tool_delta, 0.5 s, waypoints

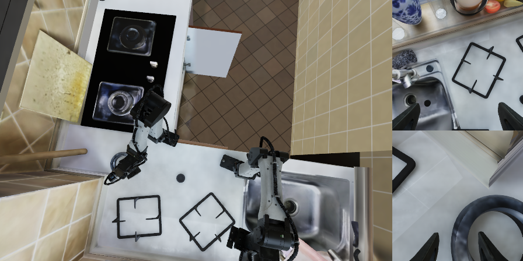R -370 1033 -66, -50 77 -40, -62 1 79, 48. L 164 742 -308, -17 87 -47, -92 3 40, 94. Camera 1070, 0 99 15, 100 0 0

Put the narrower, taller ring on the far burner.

R494501508499499500501 L500500500
